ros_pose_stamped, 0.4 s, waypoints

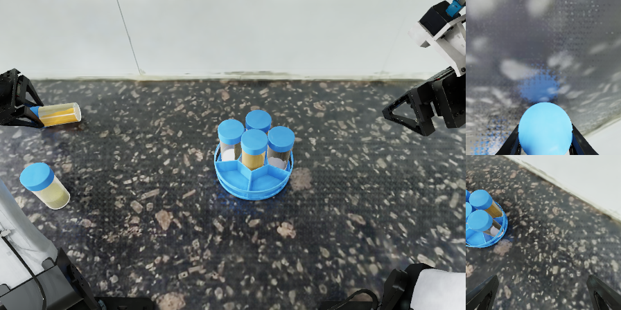R 285 -264 197, 54 39 -75, 58 -82 -1, 94. L 401 439 33, 21 -30 -93, 96 23 14, 47. Camera -78 -1 547, 59 2 -81, 2 -100 -1
right_pose: {position: {x: 0.2845, y: -0.2643, z: 0.1969}, orientation: {x: -0.892, y: -0.281, z: -0.337, w: 0.111}}
right_gripper: {position: 0.0943}
left_pose: {position: {x: 0.4012, y: 0.4392, z: 0.0328}, orientation: {x: 0.617, y: 0.765, z: -0.052, w: 0.177}}
left_gripper: {position: 0.0472}

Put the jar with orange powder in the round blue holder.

right_pose: {position: {x: 0.2843, y: -0.2643, z: 0.1974}, orientation: {x: -0.892, y: -0.283, z: -0.335, w: 0.111}}
left_pose: {position: {x: 0.3874, y: 0.4133, z: 0.1038}, orientation: {x: 0.656, y: 0.740, z: -0.045, w: 0.141}}
left_gripper: {position: 0.0024}
